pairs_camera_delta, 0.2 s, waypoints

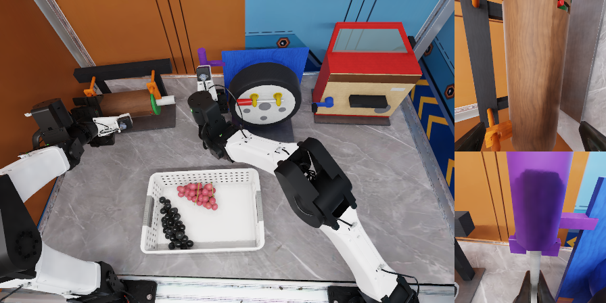R -56 -193 768, -6 -78 62, 99 -10 -2, 7. L -355 -111 758, 12 -51 85, 11 86 50, 98. Camera 720, -6 -50 -86

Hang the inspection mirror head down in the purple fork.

R: position x=+0 y=-3 z=-3 rotation rx=+0.5 ry=-0.8 rz=-0.2 grip=-7 | L: position x=+0 y=+1 z=+0 rotation rx=+0.0 ry=-0.2 rz=-0.1 grip=+1
